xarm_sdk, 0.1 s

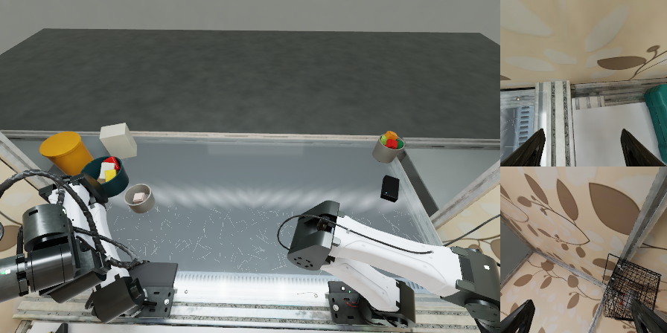R 102 -421 430, 52 -72 46, 9 -49 -87, 95. L 55 504 160, 14 68 -72, 99 -10 10, 77. Camera 119 3 715, -65 -2 -76, -3 100 0
right.set_servo_cartesian([102.3, -420.6, 429.7, -62.3, -11.1, -149.7])
right.set_gripper_position(850)
left.set_servo_cartesian([54.7, 503.6, 159.7, 172.1, -43.3, 89.5])
left.set_gripper_position(690)

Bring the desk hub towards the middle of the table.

right.set_servo_cartesian([74.1, -438.6, 443.2, -63.3, -7.2, -152.5])
left.set_servo_cartesian([34.2, 501.3, 164.5, 173.1, -42.8, 93.0])
left.set_gripper_position(679)
